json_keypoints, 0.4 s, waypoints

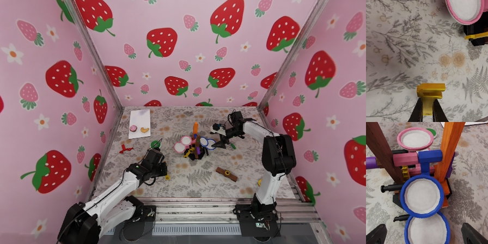R 371 -119 115, 3 80 -60, 100 -4 -1, 91. L 200 169 77, 38 -35 -86, -3 -93 37, 13. Camera -118 62 886, 63 0 -78, -1 -100 -1
{"right": {"points": [368.3, -215.0, 187.4, 315.7, -117.2, 115.4, 427.0, -121.7, 114.2]}, "left": {"points": [154.5, 210.8, 179.6, 199.7, 153.7, 82.8, 200.5, 184.5, 70.7]}}

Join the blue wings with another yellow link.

{"right": {"points": [383.3, -195.5, 174.2, 317.0, -100.2, 110.6, 428.3, -88.9, 109.8]}, "left": {"points": [151.3, 154.8, 173.3, 228.1, 100.5, 98.2, 226.8, 117.2, 87.4]}}
